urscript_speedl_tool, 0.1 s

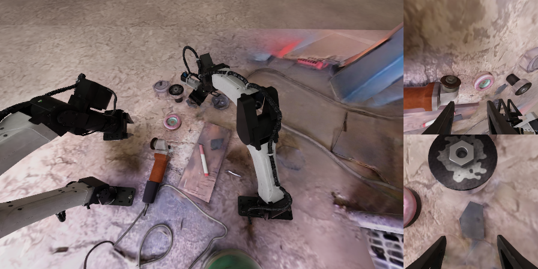R -50 563 467, -47 85 24, 47 1 88, 69. L -293 471 243, 14 94 31, -3 -31 95, 44. Camera 626, -2 91 41, 100 3 0

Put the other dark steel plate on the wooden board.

speedl(in_tool([-0.009, 0.014, 0.030, -0.02, 0.04, -0.09]), a=5) # right
rq_move(66) # right
speedl(in_tool([0.000, 0.000, 0.000, 0.00, 0.00, 0.00]), a=5) # left
rq_move(132) # left
